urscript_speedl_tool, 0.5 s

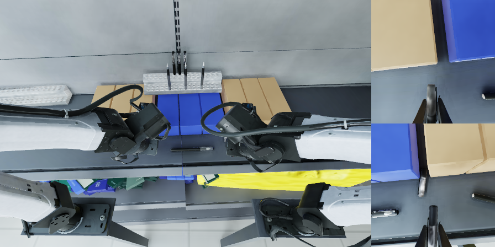R 162 499 288, 3 85 53, 100 1 -8, 12. L -130 516 303, -1 87 50, 100 5 -7, 12. Camera 557, 0 80 59, 100 0 0

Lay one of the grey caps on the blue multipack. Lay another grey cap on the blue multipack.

speedl(in_tool([0.114, -0.045, 0.039, 0.17, -0.05, -0.34]), a=5) # right
rq_move(255) # right
speedl(in_tool([0.097, 0.043, 0.016, -0.12, -0.06, 0.20]), a=5) # left
rq_move(255) # left
